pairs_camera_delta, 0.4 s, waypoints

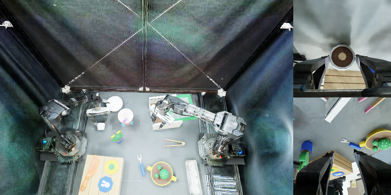R 59 165 1054, -19 69 70, 77 55 -34, 33. L -313 180 1223, 7 87 49, 99 -12 8, 52. Camera 1220, 2 -43 -90

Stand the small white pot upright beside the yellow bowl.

R: position x=+0 y=+0 z=+0 rotation rx=+0.0 ry=+0.1 rz=-0.1 grip=+1 | L: position x=+74 y=-60 z=-102 rotation rx=+21.6 ry=+12.0 rz=+8.0 grip=-14
